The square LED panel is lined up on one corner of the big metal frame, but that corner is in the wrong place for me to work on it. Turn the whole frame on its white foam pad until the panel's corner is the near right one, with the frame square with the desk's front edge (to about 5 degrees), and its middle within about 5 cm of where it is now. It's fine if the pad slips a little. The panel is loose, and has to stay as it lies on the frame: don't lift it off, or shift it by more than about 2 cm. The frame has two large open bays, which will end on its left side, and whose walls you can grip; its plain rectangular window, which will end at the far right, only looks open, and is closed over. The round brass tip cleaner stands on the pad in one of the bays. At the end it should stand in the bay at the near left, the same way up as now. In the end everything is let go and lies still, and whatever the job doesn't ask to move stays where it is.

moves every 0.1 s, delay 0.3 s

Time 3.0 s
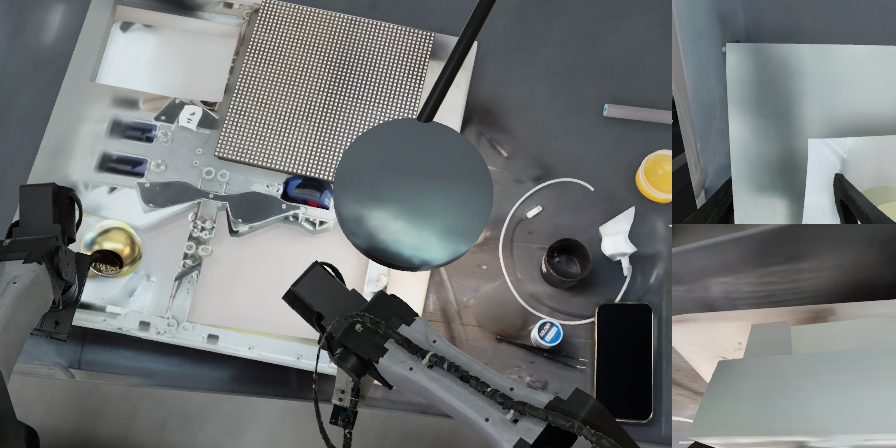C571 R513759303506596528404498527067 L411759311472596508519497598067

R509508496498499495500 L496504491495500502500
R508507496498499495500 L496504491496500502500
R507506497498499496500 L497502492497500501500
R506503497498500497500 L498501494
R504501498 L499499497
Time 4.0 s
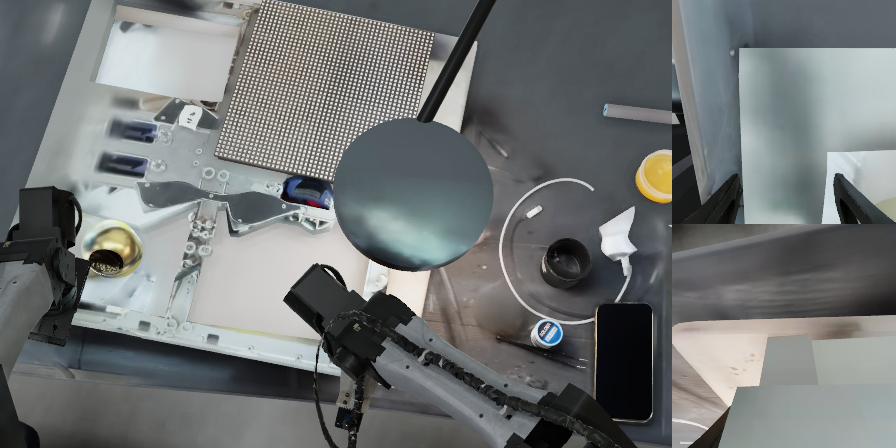C571 R515762302510596526403503526067 L410760309470595505519501598067

R498499501
R498499501
R499499501
R498499501
R499499501
R498499501501500501460 L500499501500500500460
R498499501501500501460 L501500501500500500460
R499499501501500501460 L500500501500500500460
R501499500500500499472 L501500503501500500472
R504499500500501498480 L501500504501500500474
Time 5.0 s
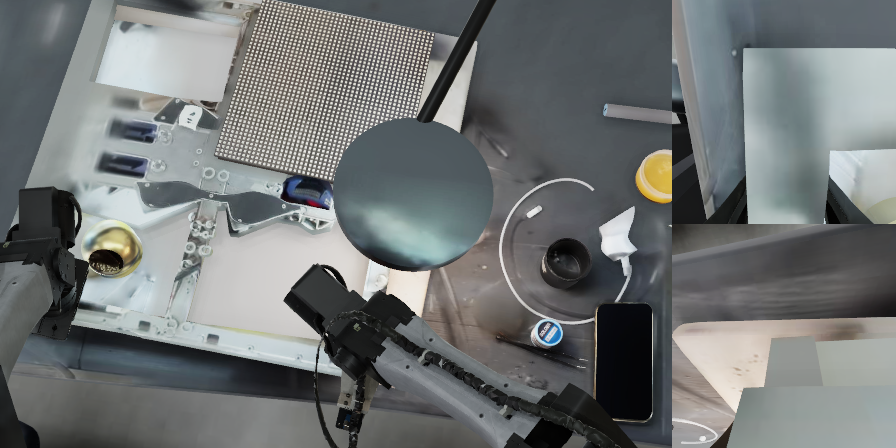C571 R514762302509596526403502526038 L410760309470595505519501598038

R505499500500502498480 L500500504501500500474
R504499499500502498480 L500500504501500500474
R505500494498502499490 L505499513503503499490
R507501488496502499490 L509499522504506497490
R510502479492503498490 L514497529506511495490
R514504470488504496490 L521496537509516493490
R515504462486507495490 L524494543511521492490
R518504455483510494490 L527493549513525491490
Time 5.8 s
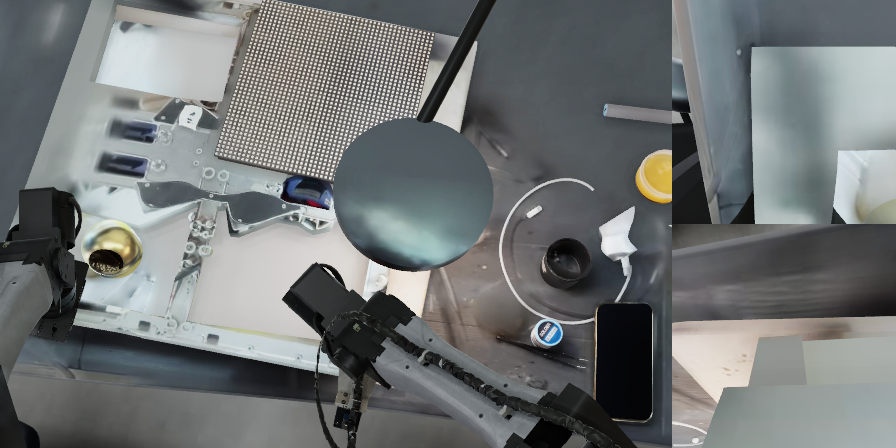C571 R513762302507596527403501524021 L410760308470595504519502598027

R512504448484514494490 L524493552513529491490
R506503440484517495490 L520493555513532491490
R499503432484520495490 L518493559513536491490
R493503429483522496490 L518493560512538490490
R488503430484523497490 L518493561512538490490
R485502431484523498490 L519493561512539490490
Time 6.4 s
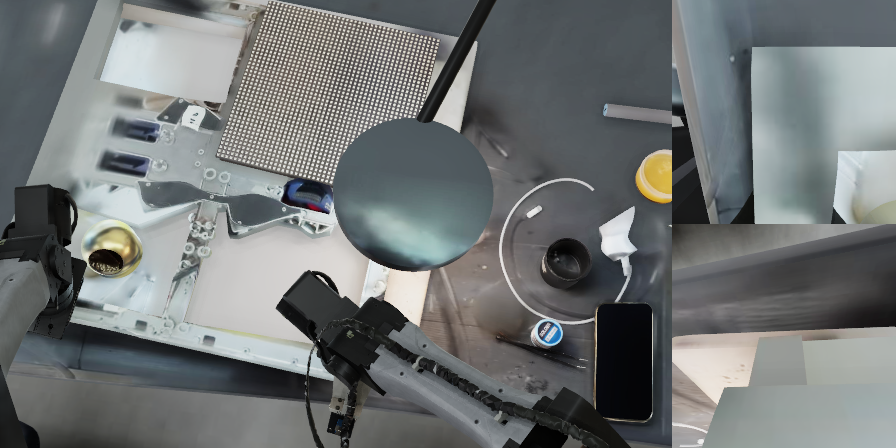C571 R512761299509596526404501528021 L408760310470595505523502597027

R481502431483523499490 L521493559512539490490
R478501432483523500490 L523493559512539490490
R475501433484523501490 L525493558511539490490
R471500435484523503490 L527493558511539490490
R468500436484523504490 L529493557510539490490
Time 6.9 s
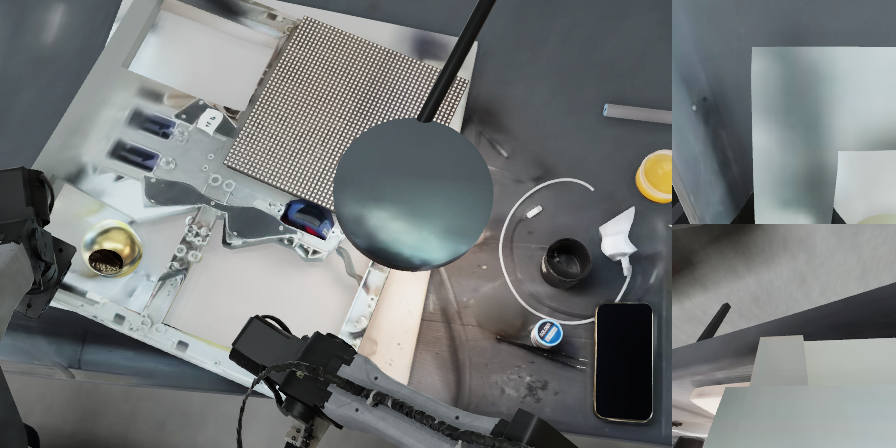C571 R503761289514596524411502545020 L403760318472595510540502591027

R464499437485523505490 L530493556510539490490
R460498439485523506490 L530494555509538490490
R456498441485523507490 L531494553508538490490
R456497444486523509490 L533494551508537490490
R457497447486521510490 L534494547507536490490
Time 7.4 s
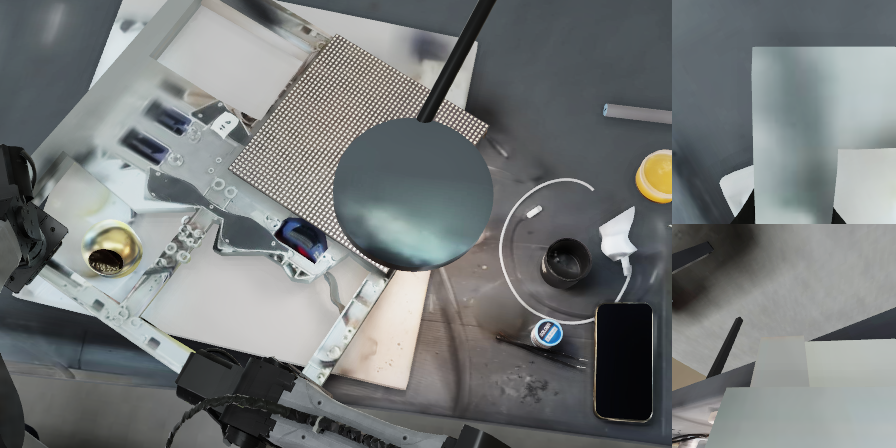C571 R491761280519596521421502561020 L399760329474595517558501581027

R470498460489514508490 L528496534505526491490
R480499471492508506490 L523497523504518493490
R488499479494504505490 L519499515502512494490
R490499480494503505490 L518499513502511494490
R492500484495502504490 L515499511502509495490
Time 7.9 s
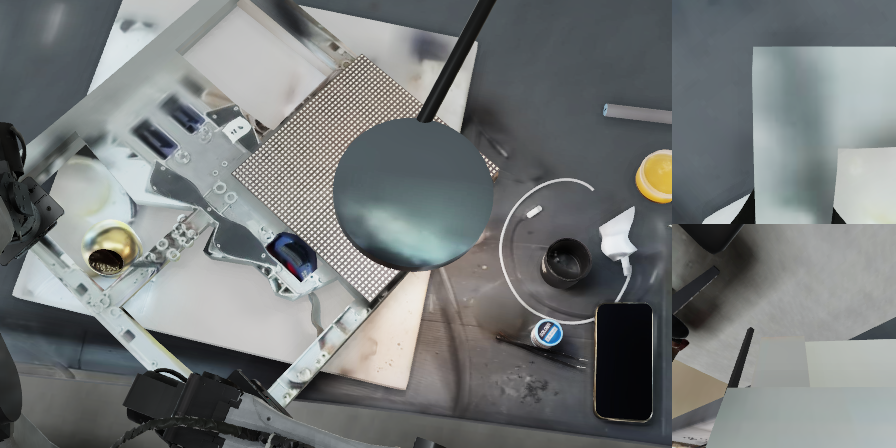C571 R482761276522596519430502571020 L397760337476595521568501573027

R493500487497500503490 L512500509501507496490
R494500490497500502490 L509500507501505496490
R495500492498499501490 L507500505500503497490
R497500494499498501490 L505501504500501497490
R498500496499497500490 L502501502499500498490
R499501498500496499490 L500501501499498498490
R499500498500496500490
R499501498500497500490 L502501501
R499501498 L503501501
R499501498 L503501501
R499501498 L502501501
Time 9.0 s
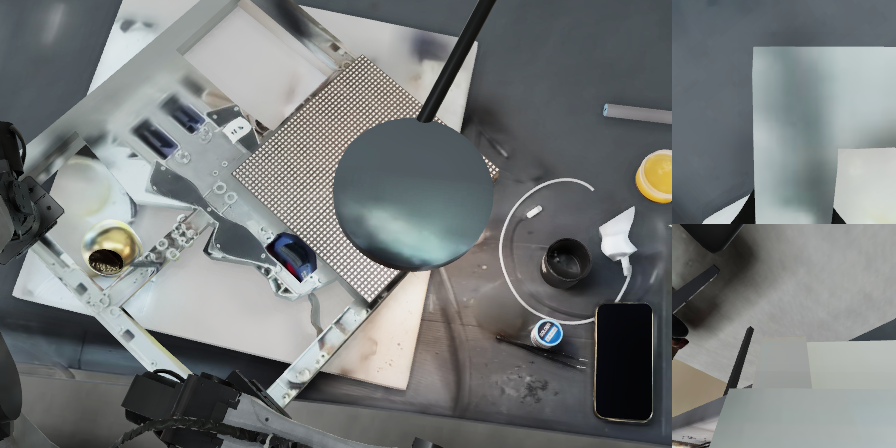C571 R482761276522596519429502570020 L397760337476595520568501573027

R499501498 L502501502
R499500498 L502501502
R499500498 L503501501
R499500498 L502501501
R499500498 L502501501
R499500498
R499500498
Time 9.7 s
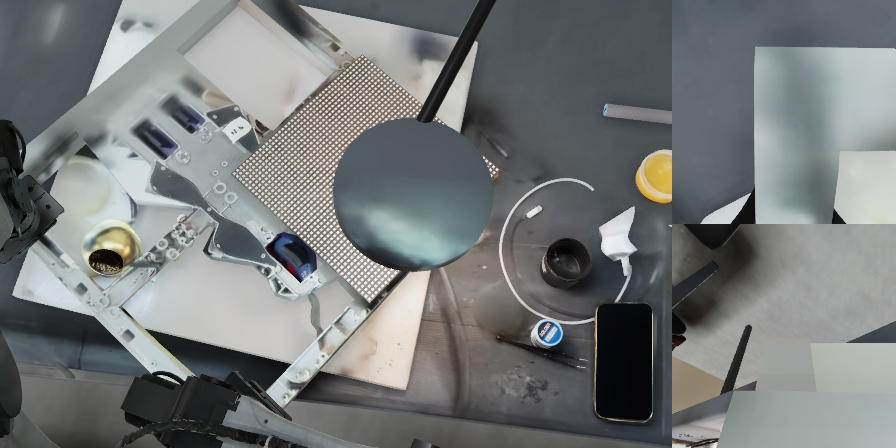C571 R482762276522595520427503568019 L397760337477595519567502574026

R499500498
R499500498499500500524 L501501501500501500514
R499500498499500500524 L501501501500501500509
R499500498499500500519 L501501501500501500507
hold
L498499500
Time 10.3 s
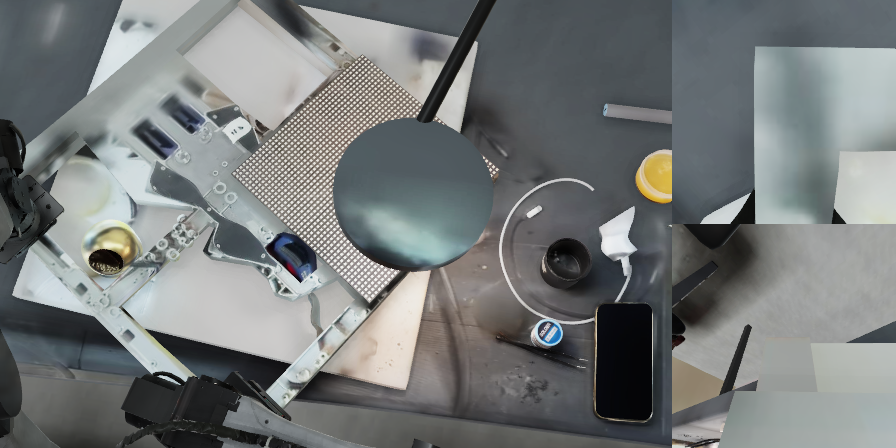C571 R482762276522595520427502569041 L398760337478596519567500574036

L498499500
L497499500
R501500504496499504500 L502499496
R504500508493499507500 L507499491
R510500515486499513500 L516500482
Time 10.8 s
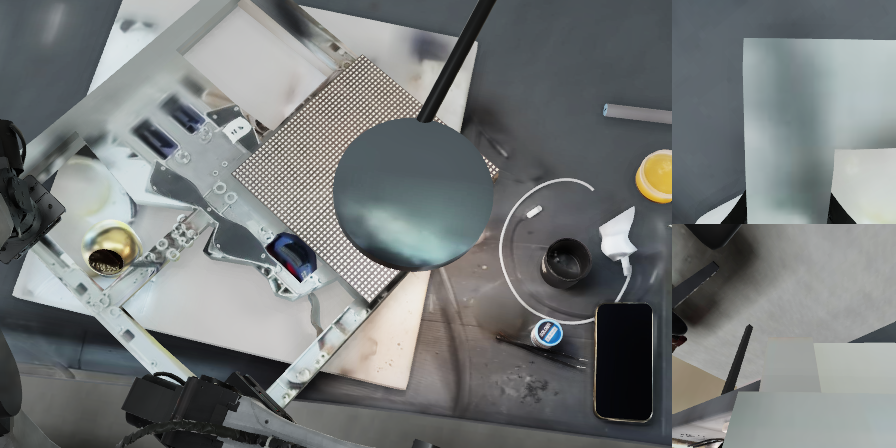C571 R482762276523595520428503569041 L398761337479596519568500574035

R511493524481500520500 L524499474
R511487528478499525500 L527495471
R512487528477498526500 L528495470
R507490521479496525500 L523495474502497501500
R502492515481495524500 L520496476502497501500
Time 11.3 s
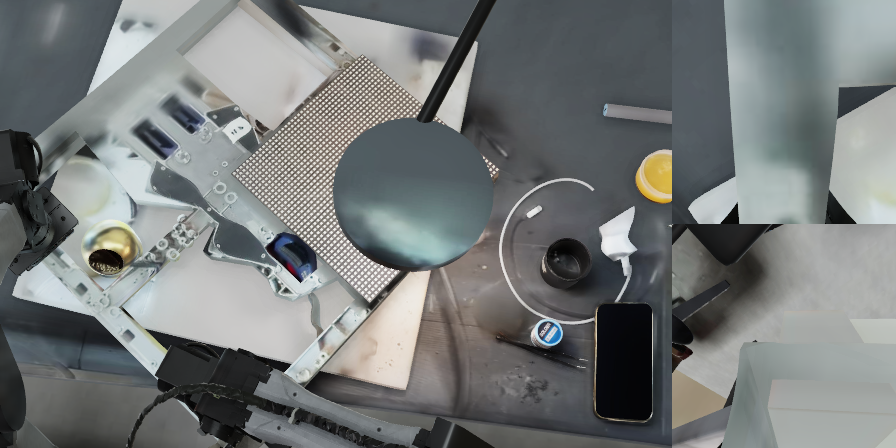C571 R488764279514599505429507570042 L404762332479596518569502572035

R498492509486495520500 L514498481502497501500
R499493511491496516500 L510499484501497501500
R498493510497497511500 L504499490501497502500
R498493510501498508500 L501498493
R498494510503499505500 L500498494
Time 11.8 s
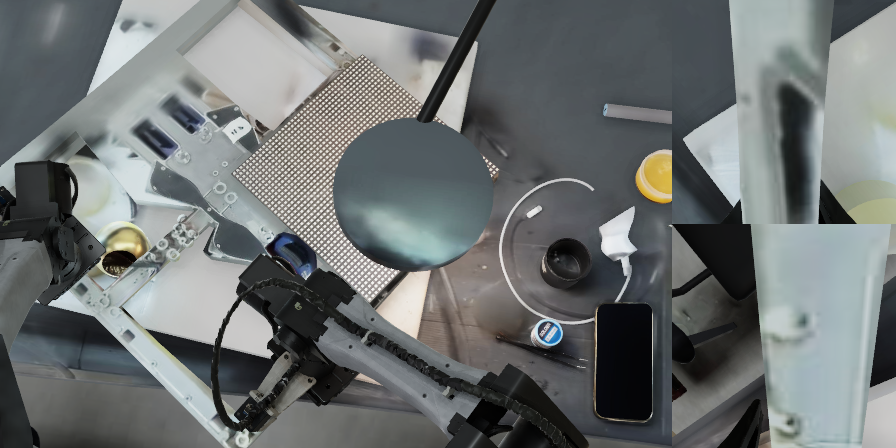C571 R494763285488596476428508569042 L413761323479596519569501573035

R498494510503499505500 L500499494
R498494510504499505500 L500498494
R498494510504500505500 L499499494
R498494510504500504500 L499498496
R498495509503500503500 L498498498
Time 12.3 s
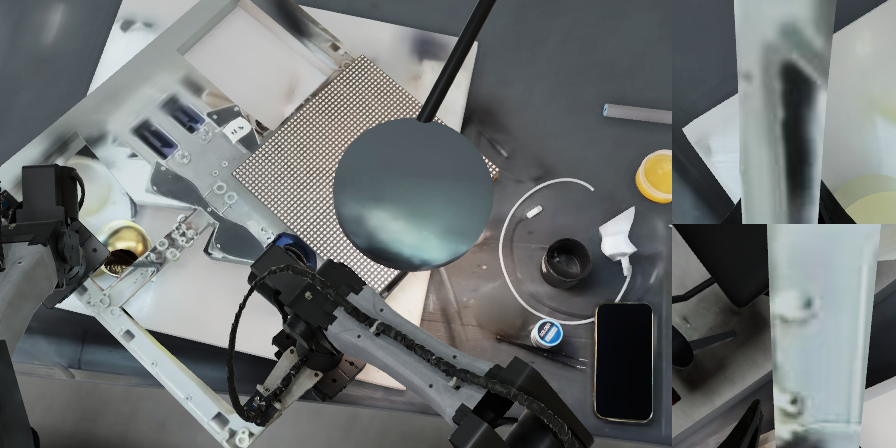C571 R494763285485595474427507568042 L414761323478596519568501573035

R499496505 L499499499
R498497499
R498497496
R499497497
R499497498
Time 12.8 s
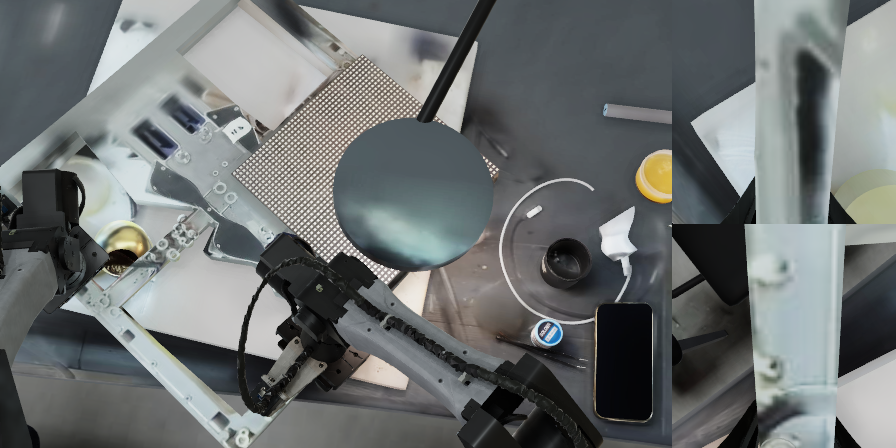C571 R494762289482596477427502568042 L413760321477595519567502574035

R499498498
R499498498
R500499497
R500500497
R500500497
R500500498
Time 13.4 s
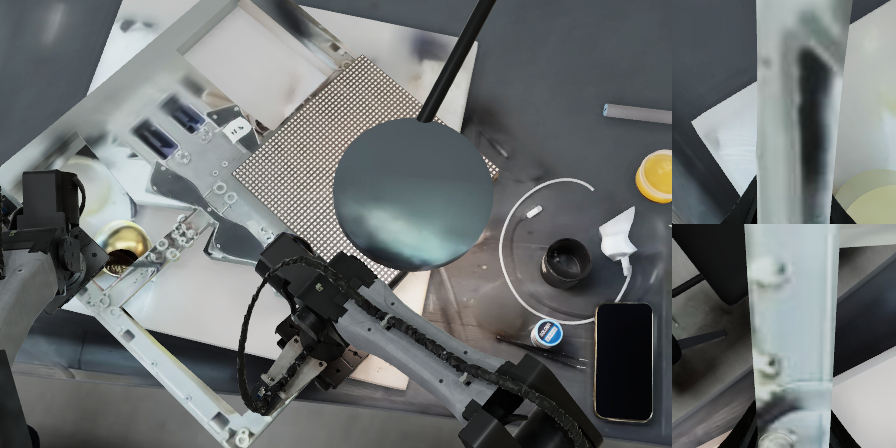C571 R494762289481596477427502568042 L413760321477595519567502574035

hold
hold
hold
R500500500500500500460 L500500500500501500465
R500500500500501500460 L500500500500501500465
